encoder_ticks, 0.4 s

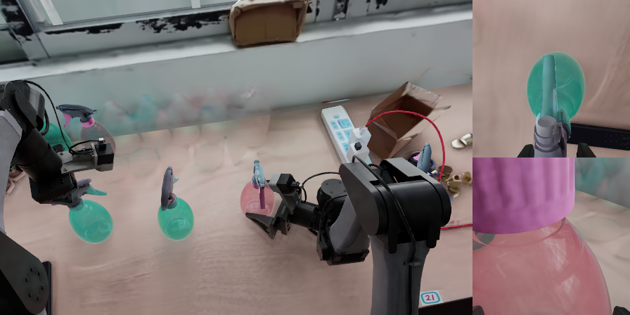R joints -2 125 32 76 -55 -15, 384 -102 40, 58 80 -16, 81 -59 0, 92. L joints 8 118 118 -88 1 80, 393 285 169, 4 0 -100, -95 -31 -3, 33. Camera 5 -9 713, 61 -7 -79, -16 -99 -4
2024,3467,2410,2914,1417,1876,92,2141,3386,3388,1051,2059,2958,33

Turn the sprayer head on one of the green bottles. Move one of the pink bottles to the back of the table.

2030,3488,2390,2975,1430,1908,92,2144,3381,3383,1050,2061,2956,33
